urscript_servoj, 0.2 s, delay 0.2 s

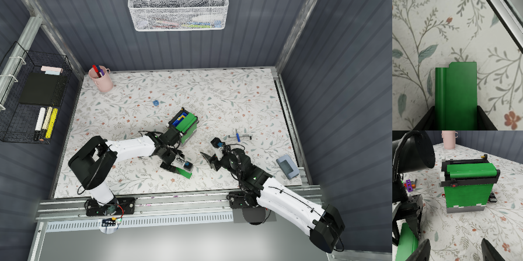R joints 45 30 10 0 0 0, 193 -118 131, 67 65 -35, 70 -72 0, 58. L joints -49 102 54 -31 27 69, 151 4 16, -24 -43 -87, -85 52 -2, 44. Camera -146 -48 965, 46 -3 -89, -5 -100 0
servoj([0.7828, 0.5283, 0.1660, -0.0018, 0.0055, -0.0033]) # right
rq_move(98) # right
servoj([-0.8595, 1.7784, 0.9489, -0.5497, 0.4764, 1.2019]) # left
rq_move(134) # left

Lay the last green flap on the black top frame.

rq_move(97) # right
servoj([-0.8094, 1.6623, 1.1667, -0.8475, 0.4573, 1.0626]) # left
rq_move(161) # left
